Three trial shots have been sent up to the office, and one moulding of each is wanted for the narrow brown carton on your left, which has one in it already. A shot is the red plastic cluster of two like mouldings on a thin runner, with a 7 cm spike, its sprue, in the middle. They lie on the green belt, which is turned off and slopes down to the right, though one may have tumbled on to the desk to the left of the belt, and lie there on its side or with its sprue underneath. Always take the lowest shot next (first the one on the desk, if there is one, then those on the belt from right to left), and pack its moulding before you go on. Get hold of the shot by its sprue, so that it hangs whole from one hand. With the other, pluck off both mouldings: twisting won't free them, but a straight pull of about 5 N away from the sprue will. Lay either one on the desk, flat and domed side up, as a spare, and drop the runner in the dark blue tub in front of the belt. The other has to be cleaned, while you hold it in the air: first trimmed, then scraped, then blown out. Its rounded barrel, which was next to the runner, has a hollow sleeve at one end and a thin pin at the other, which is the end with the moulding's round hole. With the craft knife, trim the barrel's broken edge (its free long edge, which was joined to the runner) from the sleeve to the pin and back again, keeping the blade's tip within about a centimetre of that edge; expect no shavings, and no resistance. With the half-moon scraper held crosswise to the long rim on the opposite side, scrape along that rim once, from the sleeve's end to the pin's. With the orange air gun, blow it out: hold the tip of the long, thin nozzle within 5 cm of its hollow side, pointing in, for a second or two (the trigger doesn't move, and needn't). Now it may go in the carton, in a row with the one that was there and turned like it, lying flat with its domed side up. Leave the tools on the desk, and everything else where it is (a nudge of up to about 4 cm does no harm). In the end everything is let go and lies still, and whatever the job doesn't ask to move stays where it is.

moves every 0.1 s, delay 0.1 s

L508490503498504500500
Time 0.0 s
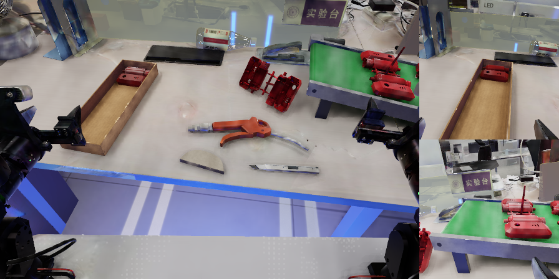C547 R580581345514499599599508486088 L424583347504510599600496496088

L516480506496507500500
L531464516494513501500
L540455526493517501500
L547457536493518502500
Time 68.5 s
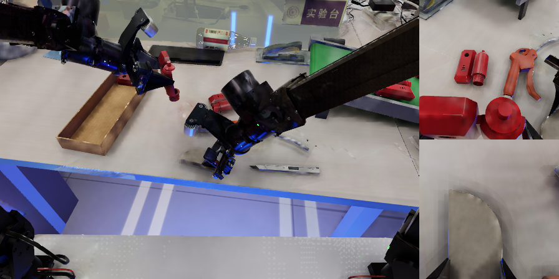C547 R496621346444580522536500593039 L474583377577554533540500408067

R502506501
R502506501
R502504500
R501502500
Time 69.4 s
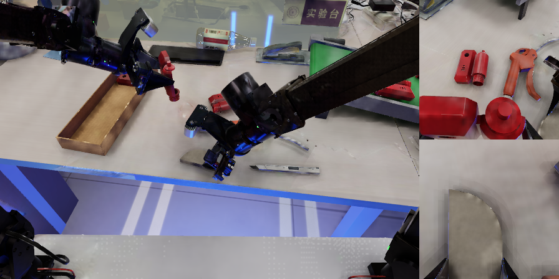C547 R496622346445580523536499593051 L474583377577554533540500408067

R500500500500500500506
hold
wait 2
R504486499
R508473498
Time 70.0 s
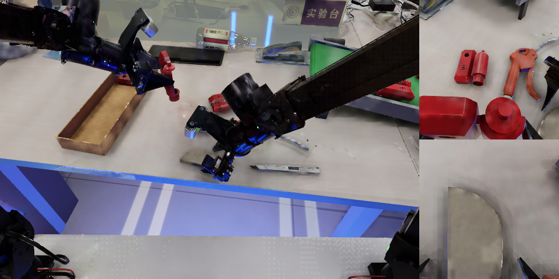C547 R497622345445580522536499593066 L474583377577554533540500408067

R516464512501496491500
R522465525502492482500
R531472534501486472507
R537480534498482467507
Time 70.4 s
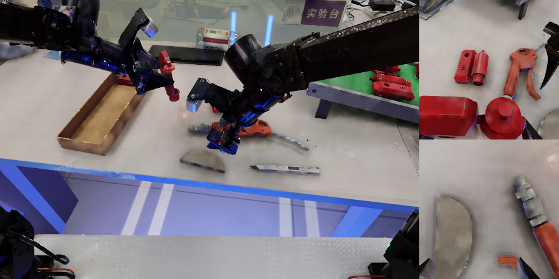C547 R501608354454586523530491595067 L474583377577554533540500408067

R538487531494479466508
R537491526491477468505
R531497517490479474500
R525500509490483480500
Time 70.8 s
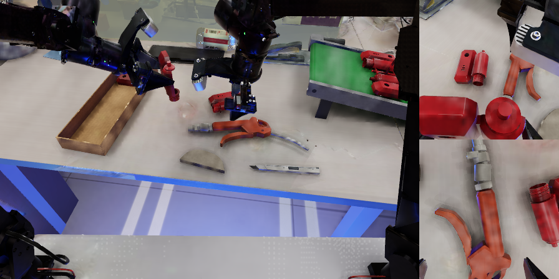C547 R513602368485598510503490599076 L474583377577554533540500408067

R515501501493490489500
R508501496496496495500
R504499496498499498500
R502499498
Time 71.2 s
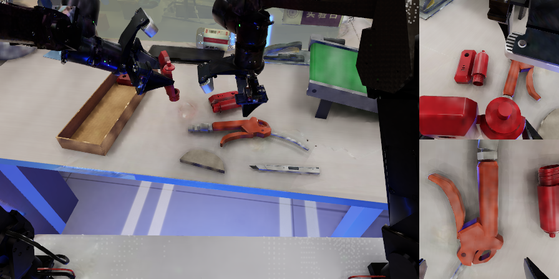C547 R517602369496600502491497600076 L474583377577554533540500408067

R502500498
R502500497
R502500498
hold
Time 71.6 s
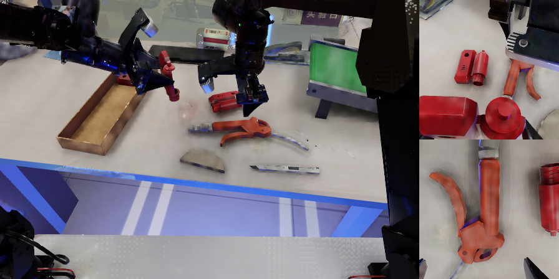C547 R518602369497600502491498600076 L474583377577554533540500408067

hold
hold
R502516500
R503532501
R503541503
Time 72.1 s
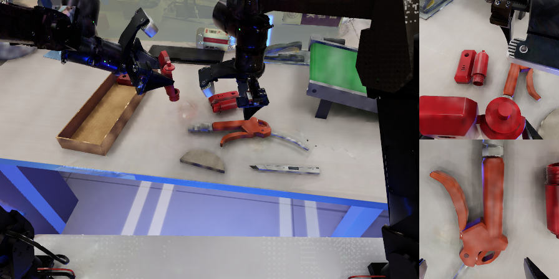C547 R519606368498600500491500600076 L474583377577554533540500408067

R501542506
R499534505
R498524504
R498511503
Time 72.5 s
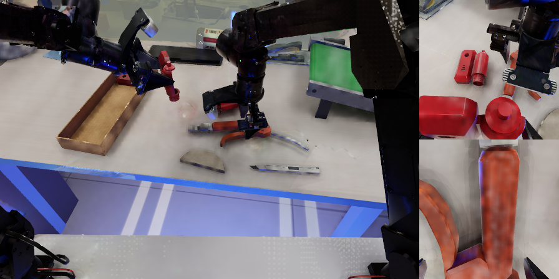C547 R520620369498600500491500600076 L474583377577554533540500408067

R499505502
R500501501500501501460
R500501501500501500460
R500501500500501500460
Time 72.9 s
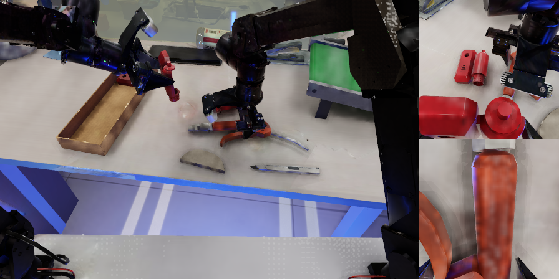C547 R519622369497600501491499600058 L474583377577554533540500408067

R500501501500500500460
R500501501500500500460
R500501501500500500460
hold
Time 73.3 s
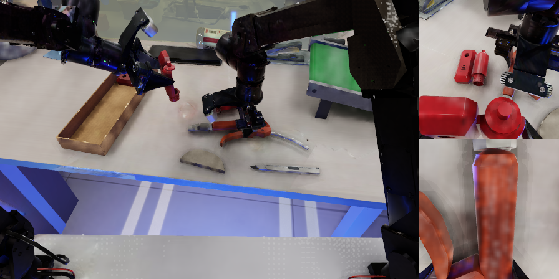C547 R519622369497600501491499600053 L474583377577554533540500408067

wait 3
R508488498
R515475497
R524458496500503500490
R526447497502505501490
R518456503504516503490
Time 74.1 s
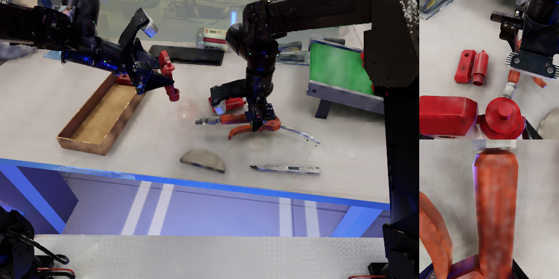C547 R525614369498600501494499600053 L474583377577554533540500408067

R510468508505525504490
R502480513506533505490
R499482515507536506490
R498481517508538507490
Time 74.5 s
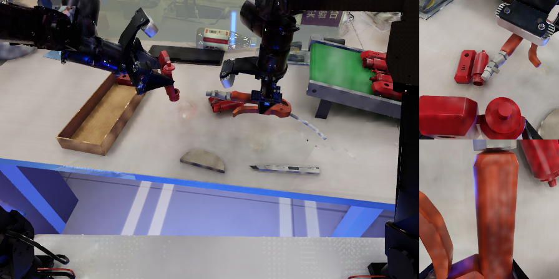C547 R529605372496600507524495597053 L474583377577554533540500408067

R498481518509538508490
R498480519509538509490
R498480519509538510490
R498479519508538511490
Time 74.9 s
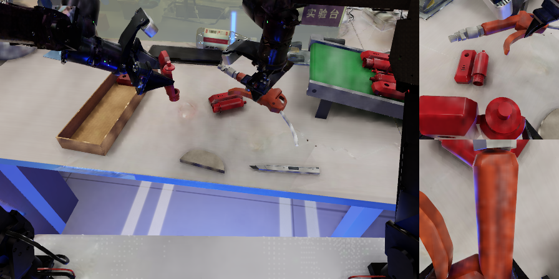C547 R528601378494598517565491575053 L474583377577554533540500408067

R498478519508538511490
R498477520508537512490
R499477520508537513490
R499477519508537514490
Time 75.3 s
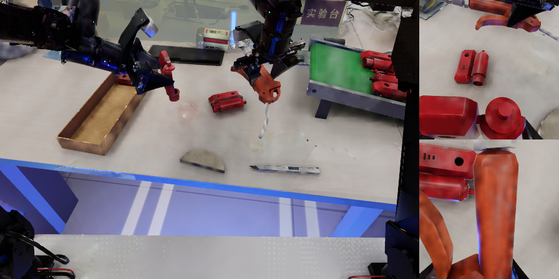C547 R528597385493596527593497538053 L474583377577554533540500408067

R500476519508537514490
R500474520509536515490
R500473520509536516490
R500472520509536517490
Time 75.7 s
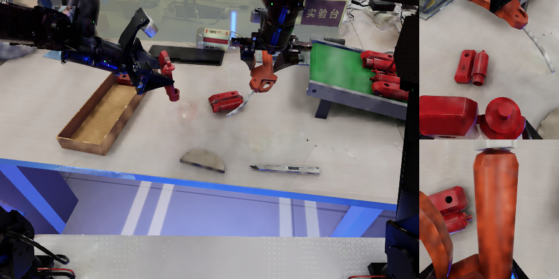C547 R528592391492593536599510494053 L474583377577554533540500408067

R500472519508535518490
R490474513508528515490
R479477508507521512490
R472482502506512507490
